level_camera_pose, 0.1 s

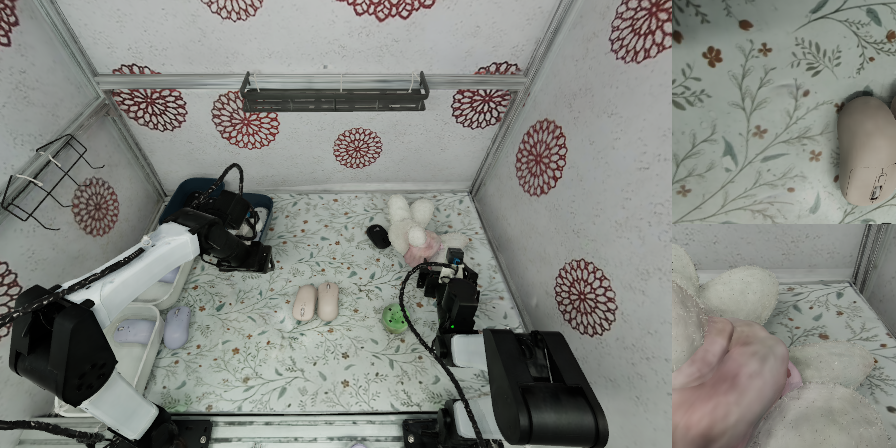R 281 673 422, 18 24 95, 98 -7 -16, 91. L -198 650 404, 26 94 23, 96 -22 -17, 74. Camera 796, 0 77 64, 100 0 0
R570668355518524595598493484091 L450662351526594523596478483074

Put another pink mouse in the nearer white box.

R570668356518524595598493483091 L462661337534590529594469487073
